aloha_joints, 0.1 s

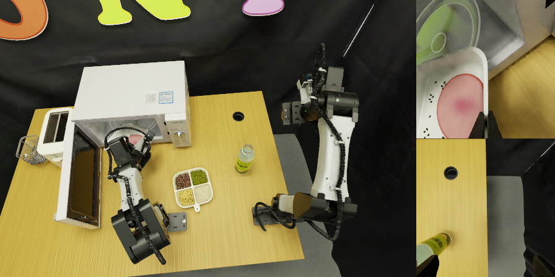R joints -14 76 97 -84 -6 -11, 271 -279 316, 48 -2 -88, -2 -100 1, 94. L joints 25 64 29 -13 19 58, 293 305 105, 72 -3 -69, -46 -77 -45, 3. Camera -136 39 954, 47 -2 -88, -7 -100 -2
[0.430, 1.110, 0.511, -0.222, 0.338, 1.009, 0.04, -0.236, 1.324, 1.700, -1.458, -0.097, -0.199, 1.00]

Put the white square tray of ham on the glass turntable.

[0.498, 1.379, 0.611, 0.002, 0.604, 1.212, 0.00, -0.236, 1.324, 1.700, -1.458, -0.097, -0.199, 1.00]
